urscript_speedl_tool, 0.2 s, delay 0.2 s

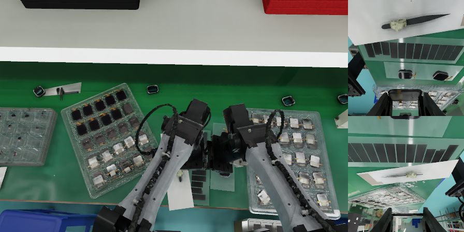R 82 714 195, -49 87 1, -4 -1 -100, 42. L 58 706 197, 25 97 -1, 3 0 100, 47. Camera 836, -1 90 44, 100 2 0

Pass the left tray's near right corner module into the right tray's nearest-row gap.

speedl(in_tool([0.052, 0.003, -0.030, 0.00, -0.01, -0.02]), a=5) # right
rq_move(152) # right
speedl(in_tool([0.037, -0.003, -0.031, 0.00, 0.01, 0.01]), a=5) # left
rq_move(95) # left
